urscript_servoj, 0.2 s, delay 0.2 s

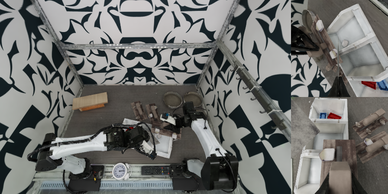R joints 2 69 52 -57 -42 -68, 228 -182 170, 18 67 -72, 97 -25 1, 28. L joints -77 84 72 -40 -14 72, 136 -67 212, 38 -52 -77, -47 60 -64, 2. Camera -121 -54 897, 63 0 -78, -1 -100 0
servoj([0.0384, 1.1970, 0.9139, -0.9993, -0.7338, -1.1798]) # right
rq_move(179) # right
servoj([-1.3415, 1.4730, 1.2616, -0.7054, -0.2516, 1.2499]) # left
rq_move(250) # left

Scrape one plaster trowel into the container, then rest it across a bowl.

servoj([0.1237, 1.2017, 0.9104, -0.9232, -0.7094, -1.0783]) # right
rq_move(255) # right
servoj([-1.3890, 1.6259, 1.4140, -0.7379, -0.2819, 1.1747]) # left
rq_move(255) # left
